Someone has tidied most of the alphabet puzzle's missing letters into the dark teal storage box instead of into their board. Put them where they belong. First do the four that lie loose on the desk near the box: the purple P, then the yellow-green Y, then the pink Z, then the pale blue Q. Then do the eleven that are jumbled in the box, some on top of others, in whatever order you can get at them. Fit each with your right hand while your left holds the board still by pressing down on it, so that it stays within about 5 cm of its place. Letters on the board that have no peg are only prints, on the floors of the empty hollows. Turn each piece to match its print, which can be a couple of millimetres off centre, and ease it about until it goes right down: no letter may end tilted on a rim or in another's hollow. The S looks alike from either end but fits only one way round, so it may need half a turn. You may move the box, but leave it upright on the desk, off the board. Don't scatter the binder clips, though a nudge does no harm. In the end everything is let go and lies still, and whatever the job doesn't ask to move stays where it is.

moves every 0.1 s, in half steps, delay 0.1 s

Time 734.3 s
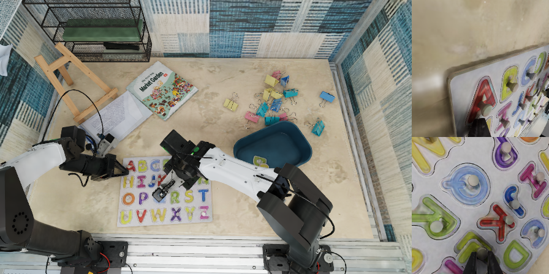C566 R464692295452588495431466564009 L427693304564576505576435505000

L481526489495500516500
L481526489495500516500
L481526489495500516500
L481526489495500516500
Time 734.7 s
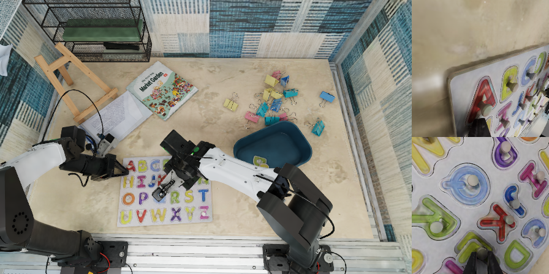C566 R464693295452588495432466565009 L427693304564576505576435505000

L481526489495500516500
L481526489495500516500
L481526489495500516500
R498504496 L481526489495500516500
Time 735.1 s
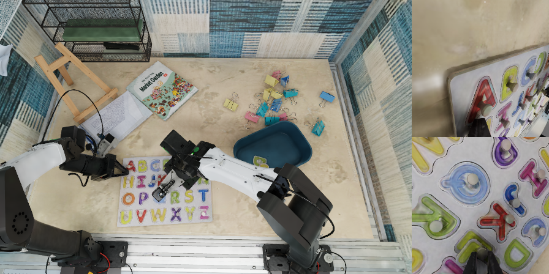C566 R464693295453588496432466565009 L427693304564576505576435505000

R496508494498500500500 L481526489495500516500
R496512494 L481526489495500516500
R496512496 L481526489495500516500
R498508498 L481526489495500516500
R500504498 L481526489495500516500
